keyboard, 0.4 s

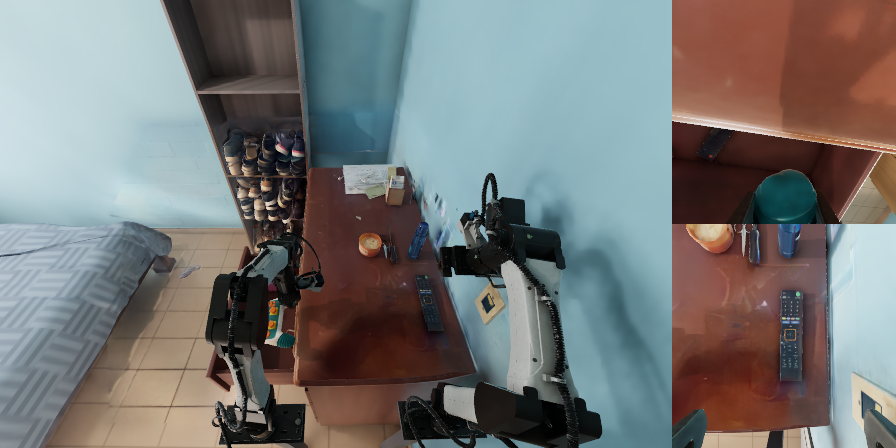R 310 534 373, -1 89 45, 100 2 -1, 94. L -149 784 407, 4 100 -9, 26 -9 -96, 33. Camera 839, 0 72 70, 100 0 0

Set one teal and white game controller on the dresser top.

L> d48 r22 s4 e1 j4 x33
